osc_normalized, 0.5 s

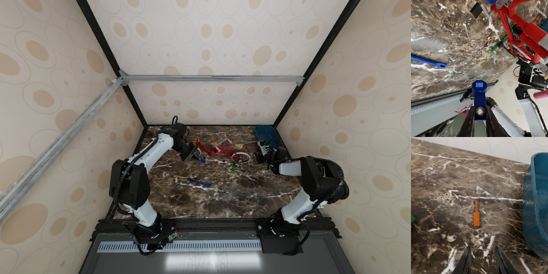R 425 -308 59, 81 26 -53, 34 -94 7, 29. L 308 91 180, -7 -68 -73, 56 -63 54, 14. Camera -55 63 793, 65 -1 -76, -1 -100 1

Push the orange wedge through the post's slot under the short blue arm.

[0.056, 0.028, -0.079, 0.000, -0.001, 0.006, 0.37, 0.000, 0.000, 0.000, 0.000, 0.000, 0.000, 1.00]
